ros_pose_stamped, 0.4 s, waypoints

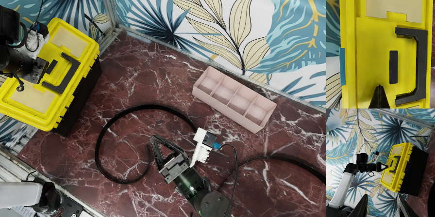R 278 65 267, 36 92 17, 34 4 -94, 41. L 300 476 251, 32 36 -87, 18 -93 -32, 0. Camera 166 -20 748, 36 21 -91, 48 -88 -1
right_pose: {position: {x: 0.2779, y: 0.0652, z: 0.2665}, orientation: {x: -0.642, y: 0.021, z: -0.258, w: 0.722}}
right_gripper: {position: 0.0410}
left_pose: {position: {x: 0.3000, y: 0.4760, z: 0.2507}, orientation: {x: -0.966, y: -0.062, z: -0.178, w: 0.176}}
left_gripper: {position: 0.0000}

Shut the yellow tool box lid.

right_pose: {position: {x: 0.2779, y: 0.0653, z: 0.2667}, orientation: {x: -0.642, y: 0.023, z: -0.258, w: 0.721}}
right_gripper: {position: 0.0416}
left_pose: {position: {x: 0.3005, y: 0.5128, z: 0.1961}, orientation: {x: -0.979, y: -0.068, z: -0.148, w: 0.123}}
left_gripper: {position: 0.0003}
